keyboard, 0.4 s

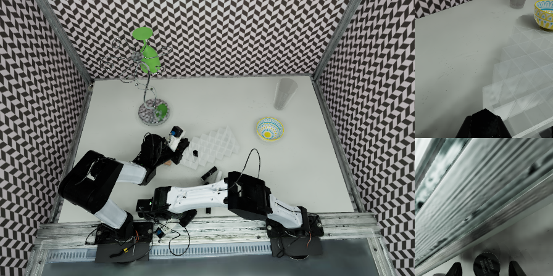R -73 916 221, 21 96 20, -71 1 70, 42. L -87 856 477, 63 40 66, 72 -1 -69, 19. Camera 933, 0 86 50, 100 0 0

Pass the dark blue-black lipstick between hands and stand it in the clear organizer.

L> a3 q1 x12
